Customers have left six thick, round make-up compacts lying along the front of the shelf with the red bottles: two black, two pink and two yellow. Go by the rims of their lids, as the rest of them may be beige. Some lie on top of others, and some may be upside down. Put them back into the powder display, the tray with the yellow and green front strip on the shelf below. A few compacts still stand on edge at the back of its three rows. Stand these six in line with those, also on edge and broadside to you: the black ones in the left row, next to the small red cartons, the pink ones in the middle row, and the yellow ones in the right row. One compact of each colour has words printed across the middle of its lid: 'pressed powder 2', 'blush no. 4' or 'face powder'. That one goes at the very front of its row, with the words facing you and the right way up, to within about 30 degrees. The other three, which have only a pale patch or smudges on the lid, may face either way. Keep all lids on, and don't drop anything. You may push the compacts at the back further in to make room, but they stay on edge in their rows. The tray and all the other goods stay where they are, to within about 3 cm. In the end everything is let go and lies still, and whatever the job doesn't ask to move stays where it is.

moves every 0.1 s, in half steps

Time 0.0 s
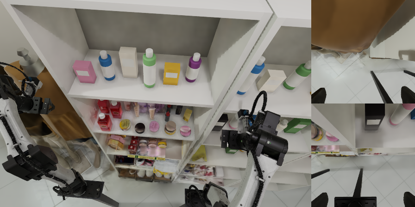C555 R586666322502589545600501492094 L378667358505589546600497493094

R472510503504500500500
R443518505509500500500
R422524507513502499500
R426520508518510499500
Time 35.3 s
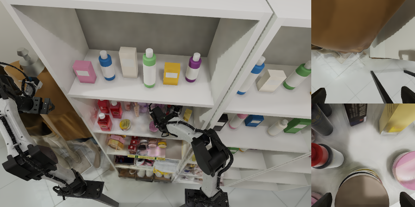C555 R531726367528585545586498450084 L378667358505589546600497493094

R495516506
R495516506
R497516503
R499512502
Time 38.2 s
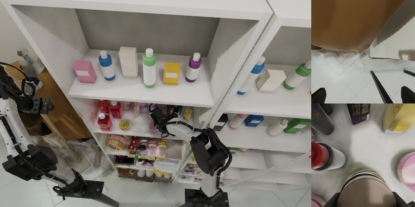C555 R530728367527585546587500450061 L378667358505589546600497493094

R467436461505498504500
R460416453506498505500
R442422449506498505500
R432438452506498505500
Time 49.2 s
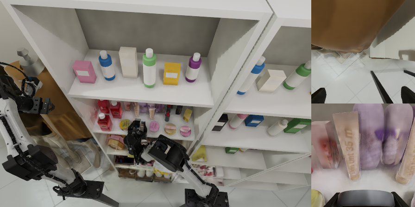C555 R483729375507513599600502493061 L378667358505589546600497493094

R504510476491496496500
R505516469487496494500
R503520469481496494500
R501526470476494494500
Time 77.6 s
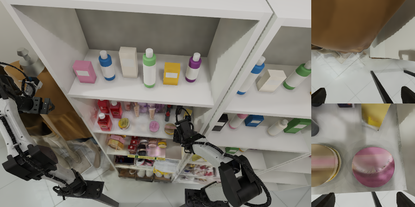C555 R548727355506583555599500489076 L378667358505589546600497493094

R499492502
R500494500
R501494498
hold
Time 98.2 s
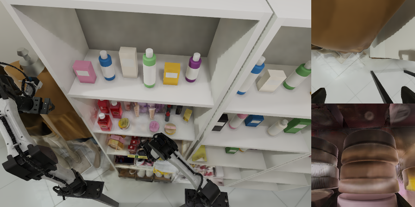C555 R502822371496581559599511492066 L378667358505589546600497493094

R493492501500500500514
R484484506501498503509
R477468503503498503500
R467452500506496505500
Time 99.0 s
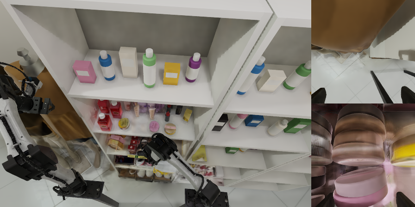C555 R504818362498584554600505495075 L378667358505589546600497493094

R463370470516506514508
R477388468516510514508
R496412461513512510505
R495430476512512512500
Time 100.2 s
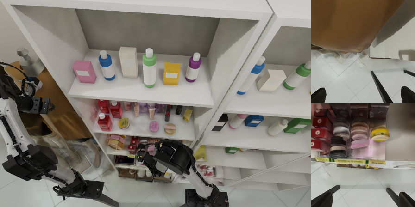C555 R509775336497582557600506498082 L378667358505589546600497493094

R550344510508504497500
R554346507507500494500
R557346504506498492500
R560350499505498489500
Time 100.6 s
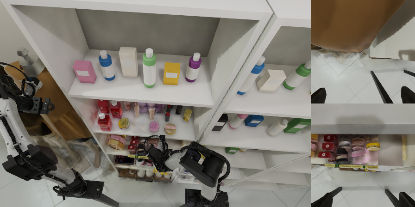C555 R515748339496580560600507497082 L378667358505589546600497493094

R563356498503496488500
R565358497501496487500
R558390526503496488500
R548420548502494490500
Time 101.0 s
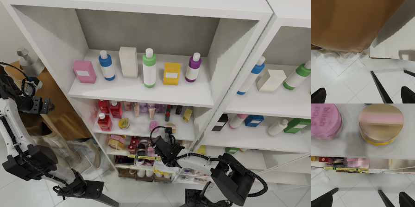C555 R522730340499579561600503498082 L378667358505589546600497493094

R542452558500494491500
R520466538502492496500
R502474538504490502500
R495484540505492504500
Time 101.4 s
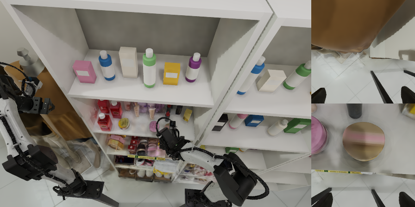C555 R530728347504581558600497499082 L378667358505589546600497493094

R496486547506494507500
R491482549509496509500
R482476549514496513500
R478470549516496514500
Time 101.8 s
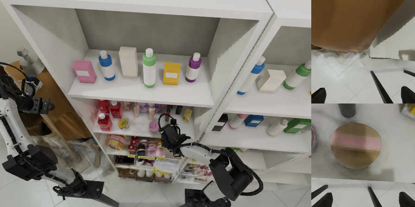C555 R532730350505584555600494500082 L378667358505589546600497493094

R479468547518498515500
R479468546518498515500
R479468546518498515500
R481468546516498514500
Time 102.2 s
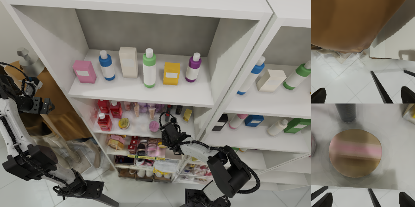C555 R532732353504584555600495500082 L378667358505589546600497493094

R481466542517500512500
R479464537517500512500
R478464529517500512500
R479464528517500512500
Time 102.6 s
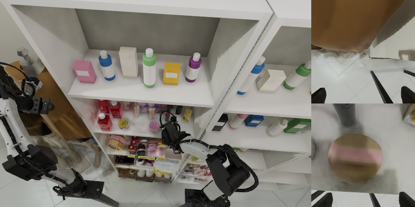C555 R532732355504584555600495501082 L378667358505589546600497493094

R481464529517500512500
R481464529517500512500
R482466525515500511500
R487472518511500509500
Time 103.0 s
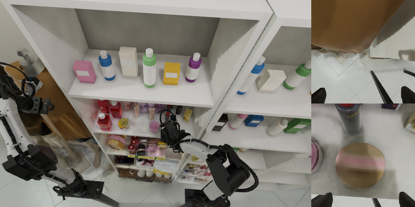C555 R531730357502581558600498500082 L378667358505589546600497493094

R493480510508500506500
R496484505506500505500
R498488504
R500492500
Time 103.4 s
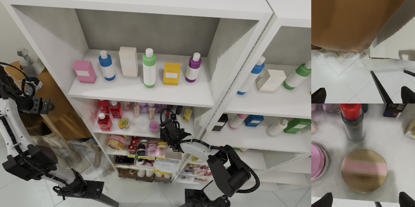C555 R530728359500579561600500500082 L378667358505589546600497493094

hold
R504504495
R504506495
R504506495
R504506495
R504506495
R502506495
R502506495
R502504496
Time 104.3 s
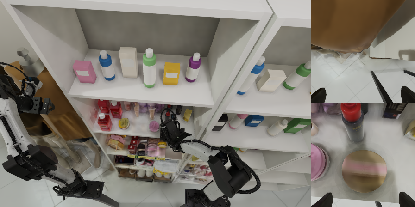C555 R530727359499579561600501500082 L378667358505589546600497493094

R502504496
hold
hold
hold
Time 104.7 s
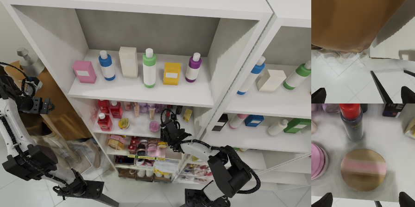C555 R530727358500579561600500500082 L378667358505589546600497493094

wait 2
R499512517494500499500
R498522530489500500500
R495528540487500499500
R492528532488498497500
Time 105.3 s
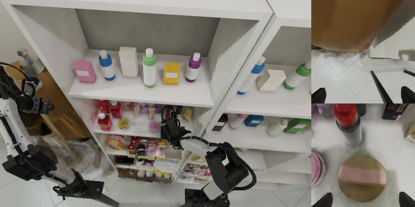C555 R530729362500581559600501499082 L378667358505589546600497493094

R492528523490496498500
R493526521494496499500
R496528524
R495526526
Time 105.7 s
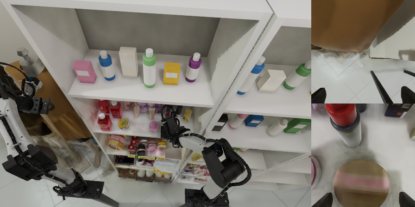C555 R531732363500583556600500500082 L378667358505589546600497493094

R491520529
R489516530
R488516532
R489518528
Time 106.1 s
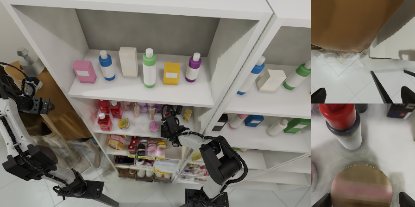C555 R530734365499583556600500500082 L378667358505589546600497493094

R492516523
R492512518
R492508518
R491510516
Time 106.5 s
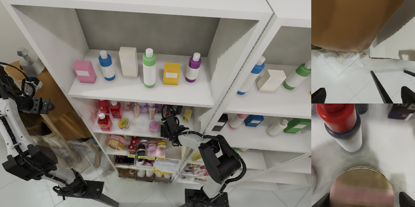C555 R530735366499582557600501501082 L378667358505589546600497493094

R491510516
R493510516
R494508513
R497504507
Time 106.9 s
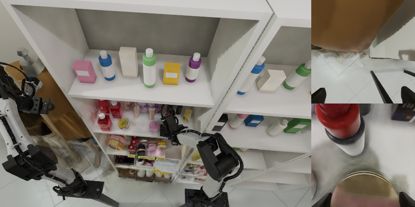C555 R530736368499583556600501501082 L378667358505589546600497493094

hold
hold
hold
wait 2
R501500498500500500495
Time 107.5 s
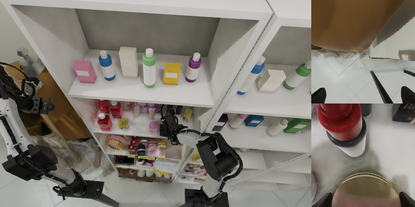C555 R529736368499583556600501501082 L378667358505589546600497493094

R501500498500500500495
R500500500500500500495
R500500500500500500495
R501500498500500500495
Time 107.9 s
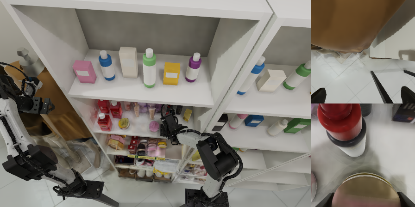C555 R529736368499583556600501501075 L378667358505589546600497493094

R500500500500500500495
R501500498500500500495
R500500500500500500495
R500500500500500500495
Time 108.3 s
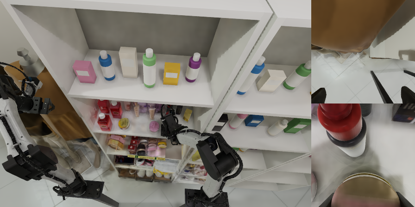C555 R529736368499583556600501501069 L378667358505589546600497493094

R500500500500500500495
R501500498500500500495
R501500498500500500495
R495474491500500500508
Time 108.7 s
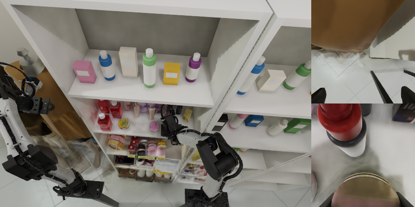C555 R529736368499583556600501501069 L378667358505589546600497493094

R491448485502500501500
R488424477
R486400474505500502500
R469402457505502502500
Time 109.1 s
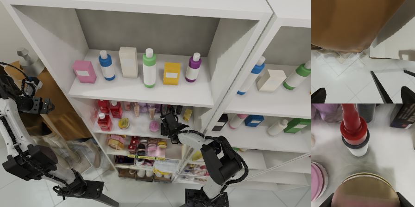C555 R527728367497582557600502503069 L378667358505589546600497493094

R459420440
R461442430496506498500
R457470435489510495500
R453484448487516494500
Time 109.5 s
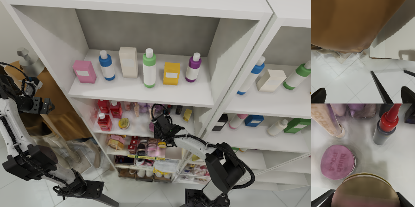C555 R517720359494583556600503505069 L378667358505589546600497493094

R447494456486518492500
R441510466483518490500
R444518473481518489500
R446512480483518490500
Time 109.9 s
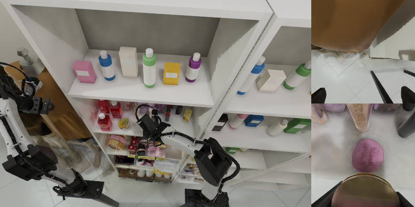C555 R503720357496586550600504502069 L378667358505589546600497493094

R445510482486516492500
R443512481486516492500
R448516479485514489500
R471516478488512488500
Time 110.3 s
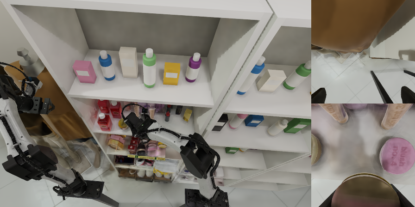C555 R491721357496588547600505499069 L378667358505589546600497493094

R493528477488510488500
R508536477490510489500
R506540481492508490500
R503538484493506490500
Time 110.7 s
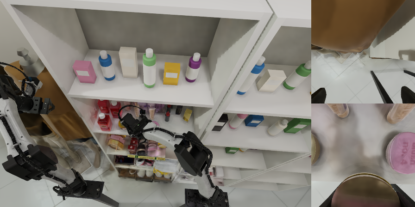C555 R488726357500590544600503495069 L378667358505589546600497493094

R500530485494506493500
R498524484496504494500
R496520485498504495500
R492520488
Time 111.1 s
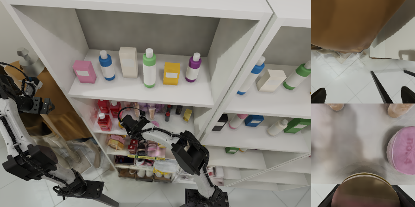C555 R488729357502591542600501495069 L378667358505589546600497493094

R490522489
R491518491499504497500
R491510491
R493504490
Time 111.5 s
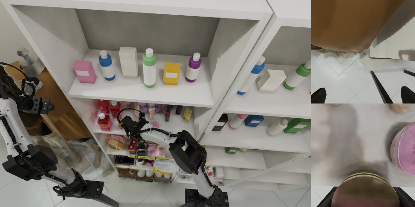C555 R488732357502591541600500495069 L378667358505589546600497493094

R493500490
R496502489
R496502489
R498502490
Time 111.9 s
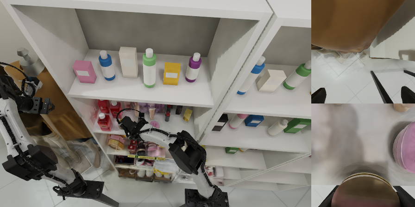C555 R486732356502591542600501494069 L378667358505589546600497493094

R502502495
R508502497
R510502498
R509502500
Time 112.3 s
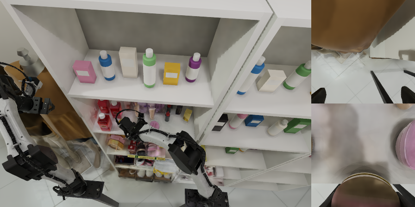C555 R486732356501591542600502493069 L378667358505589546600497493094

R507500499
R507500499
R507502499
R504502500
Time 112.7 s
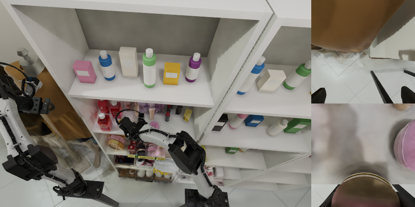C555 R486732356502591542600501493069 L378667358505589546600497493094

hold
hold
hold
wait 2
R505510498487500501500
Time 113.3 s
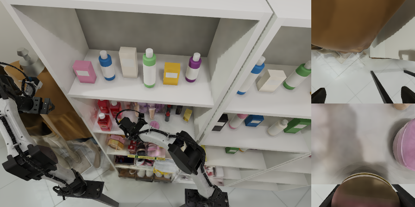C555 R487732355503591542600500493069 L378667358505589546600497493094

R510518498473502501500
R507526490468502503500
R507530484465500504500
R506530476466500502500
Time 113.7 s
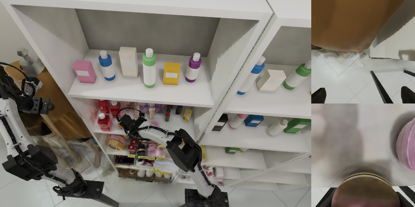C555 R487734356504594534600499492069 L378667358505589546600497493094

R503532475468498503500
R501540474470496504500
R503548475474496504500
R503558473475496502500
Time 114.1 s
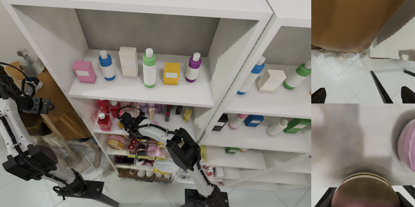C555 R486734356503596529600500491069 L378667358505589546600497493094

R504566471478496501500
R503572473478496501500
R505576474478496501500
R505572478482496501500
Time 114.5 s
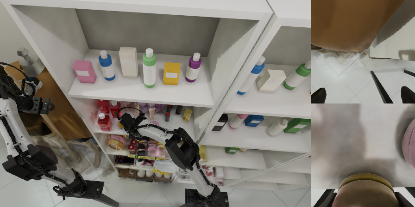C555 R486736355503596527600500491069 L378667358505589546600497493094

R506578476480496500500
R506584476480496500500
R506592476480496500500
R505596474480496500500
R504602471480496500500
R500598465482494501500
R494592460483494503500
